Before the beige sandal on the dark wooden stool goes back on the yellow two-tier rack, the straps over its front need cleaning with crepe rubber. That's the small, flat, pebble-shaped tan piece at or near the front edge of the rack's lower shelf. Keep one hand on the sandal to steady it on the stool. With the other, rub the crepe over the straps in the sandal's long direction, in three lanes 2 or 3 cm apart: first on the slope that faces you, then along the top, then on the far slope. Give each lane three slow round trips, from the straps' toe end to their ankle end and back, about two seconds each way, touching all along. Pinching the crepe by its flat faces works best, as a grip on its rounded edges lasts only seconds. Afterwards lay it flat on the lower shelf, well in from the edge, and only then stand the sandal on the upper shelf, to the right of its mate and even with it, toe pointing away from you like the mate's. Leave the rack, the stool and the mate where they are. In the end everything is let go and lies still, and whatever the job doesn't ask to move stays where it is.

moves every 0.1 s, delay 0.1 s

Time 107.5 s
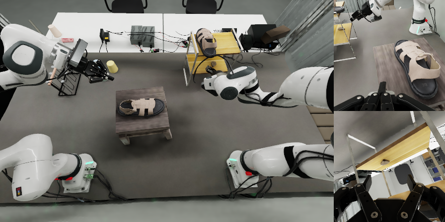C566 R579670400512554583413465536078e623568269 L434637351578563494492500400001e319581253

R461478478493507507500
R470483485495505505500
R467482487495505506505
R464481487494506507505
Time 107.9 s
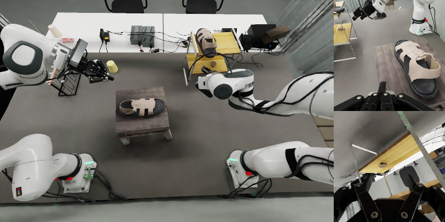C566 R570666392515560579418463544078e623567263 L434637351578563494492500400001e319581253

R457478486492506508505
R462479491495504507500
R459477491495504507500
R458478490493505508500
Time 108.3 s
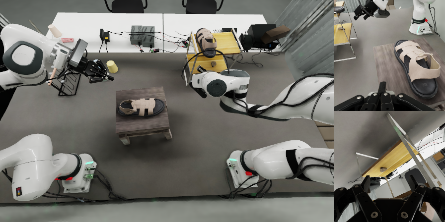C566 R562662386516566574424461552083e623567261 L434637351578563494492500400001e319581253

R453476488492506509500
R459478493494504507500
R457479492494504507500
R455481491492505508500
